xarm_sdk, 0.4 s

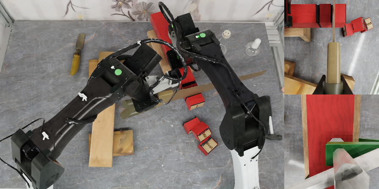R 487 -117 124, 31 11 -94, 33 -94 0, 50. L 310 -23 209, 13 -38 -92, -95 -32 0, 24. Camera -1 -1 958, 40 1 -92, 1 -100 -1
right.set_servo_cartesian([487.5, -117.1, 124.3, -180.0, -19.5, 19.5])
right.set_gripper_position(456)
left.set_servo_cartesian([309.6, -22.8, 209.3, 179.8, -23.7, -71.1])
left.set_gripper_position(221)

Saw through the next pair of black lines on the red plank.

right.set_servo_cartesian([487.6, -117.6, 117.4, -180.0, -18.9, 19.4])
right.set_gripper_position(79)
left.set_servo_cartesian([251.6, 112.0, 218.6, 177.0, -15.1, -70.6])
left.set_gripper_position(0)
